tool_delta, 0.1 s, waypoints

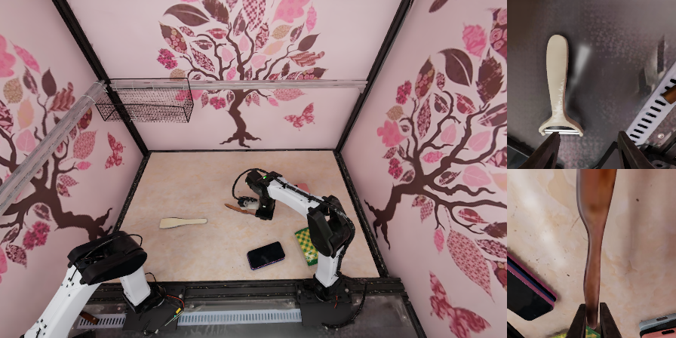R 54 804 403, 1 100 0, 25 0 97, 11. L -479 830 -43, -9 100 -3, -42 -1 91, 53. Camera 893, 0 77 64, 100 0 0

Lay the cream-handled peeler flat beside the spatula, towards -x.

R500500500500501500489 L513475501499513504499
